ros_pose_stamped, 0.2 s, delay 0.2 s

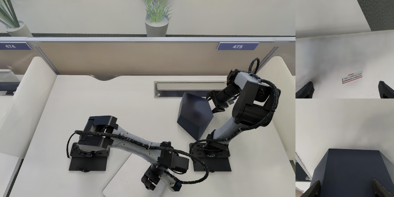R 223 -333 75, -9 41 -91, -98 -19 1, 73. L -133 -17 46, -33 15 -93, -74 57 36, 93. Camera -179 8 831, 52 0 -86, 0 -100 0
right_pose: {position: {x: 0.2228, y: -0.3329, z: 0.0751}, orientation: {x: -0.754, y: 0.621, z: 0.167, w: 0.132}}
right_gripper: {position: 0.0734}
left_pose: {position: {x: -0.1332, y: -0.0166, z: 0.0455}, orientation: {x: 0.443, y: -0.877, z: -0.146, w: 0.117}}
left_gripper: {position: 0.0932}

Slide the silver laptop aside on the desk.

right_pose: {position: {x: 0.2228, y: -0.3348, z: 0.0751}, orientation: {x: -0.758, y: 0.618, z: 0.164, w: 0.127}}
right_gripper: {position: 0.0727}
left_pose: {position: {x: -0.1007, y: -0.0270, z: 0.0351}, orientation: {x: 0.463, y: -0.876, z: -0.118, w: 0.065}}
